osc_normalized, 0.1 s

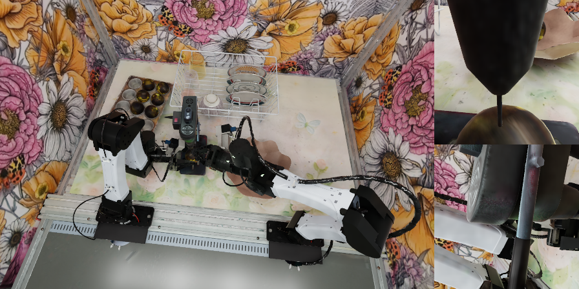R 183 61 212, 31 90 -31, 20 -38 -90, 23. L 245 98 45, 17 -97 -16, -98 -18 5, 57. Camera -133 -23 895, 46 3 -89, 10 -99 2

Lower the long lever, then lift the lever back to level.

[-0.008, -0.040, -0.010, -0.053, -0.001, 0.006, 0.44, 0.000, 0.000, 0.000, 0.000, 0.000, 0.000, -0.18]
